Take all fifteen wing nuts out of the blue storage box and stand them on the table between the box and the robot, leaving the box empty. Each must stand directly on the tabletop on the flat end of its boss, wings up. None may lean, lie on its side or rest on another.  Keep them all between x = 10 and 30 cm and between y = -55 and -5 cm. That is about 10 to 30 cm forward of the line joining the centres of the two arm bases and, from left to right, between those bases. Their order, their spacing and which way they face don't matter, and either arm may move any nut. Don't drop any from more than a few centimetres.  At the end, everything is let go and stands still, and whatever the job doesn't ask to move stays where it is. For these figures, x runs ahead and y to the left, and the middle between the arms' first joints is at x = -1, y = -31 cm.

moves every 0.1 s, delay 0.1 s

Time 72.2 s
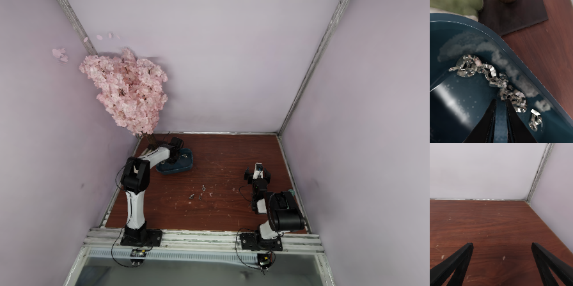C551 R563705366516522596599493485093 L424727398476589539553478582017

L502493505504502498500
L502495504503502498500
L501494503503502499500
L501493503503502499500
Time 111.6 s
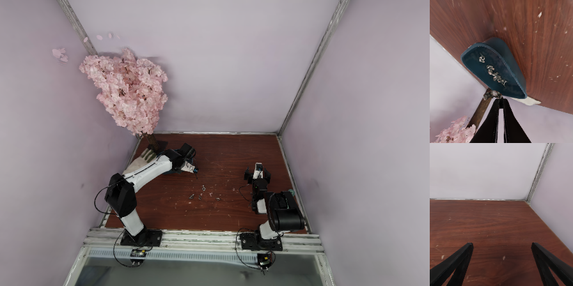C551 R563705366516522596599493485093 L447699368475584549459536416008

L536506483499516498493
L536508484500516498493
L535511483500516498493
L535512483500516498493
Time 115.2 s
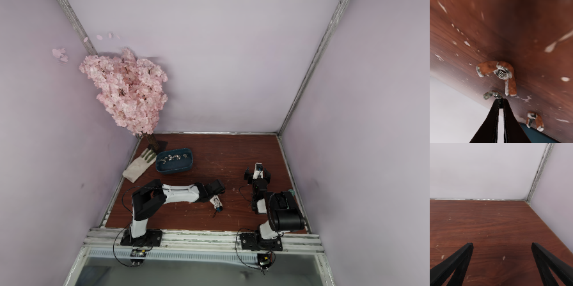C551 R563705366516522596599493485093 L498729341519584551413539468008

L502511494498503501493
L502511494498503501493
L502511495498503501493
L502511494498503501493
L501510495499503501493
L501509495
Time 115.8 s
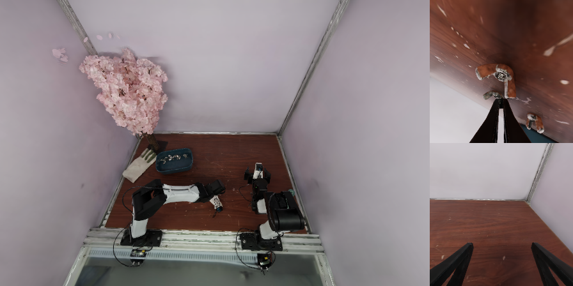C551 R563705366516522596599493485093 L498730340519584550413539468008

L501509496
L501508496
L500509496
L500509496
L500509496
L500509496
L500509496
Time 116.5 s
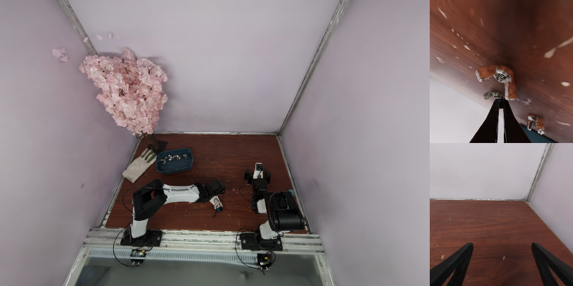C551 R563705366516522596599493485093 L499730341520584550413539469008

L500508496
L499508495498501502493
L497508495498501502493
L497508495498501503493
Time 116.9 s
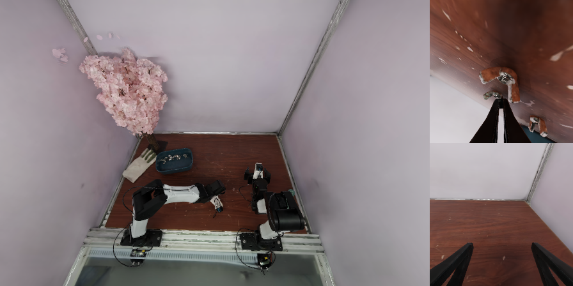C551 R563705366516522596599493485093 L499730341521584551414540470008

L497508495498501503493
L496508495498501503514
L497508495497501503511
L496508495497501503508
L497504497
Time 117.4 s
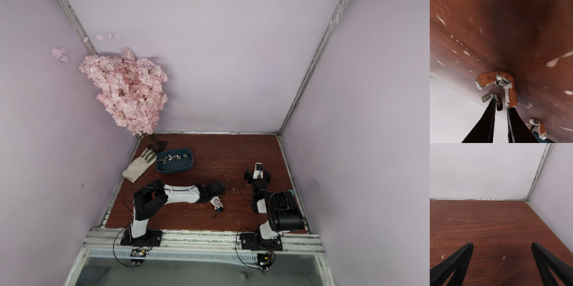C551 R563705366516522596599493485093 L499731340521584550413539470019

L497504497
L497504497
L497504497
L497504497
L496498495
L495491492
L491481492498498500500
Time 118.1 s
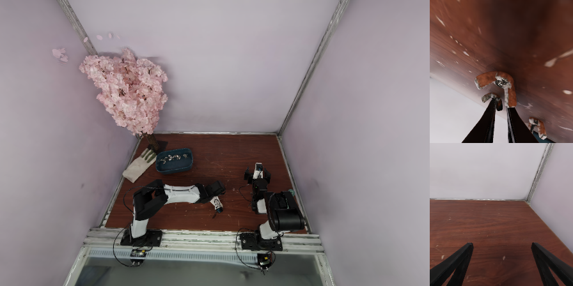C551 R563705366516522596599493485093 L499731340520584550413539470018

L487470492498496498500
L482463500499491494500
L479458509500486490500
L477458517501482488500
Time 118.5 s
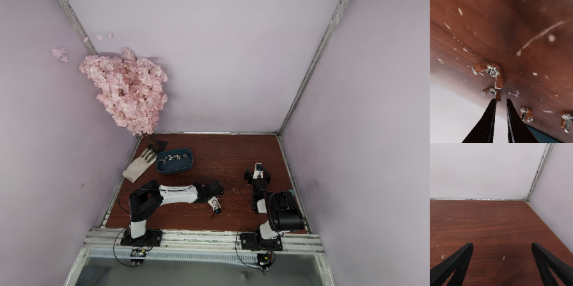C551 R563705366516522596599493485093 L495725337519586547413537466018

L474461522501480487500
L472464525501479487500
L472465524501479486500
L473465523501479486500
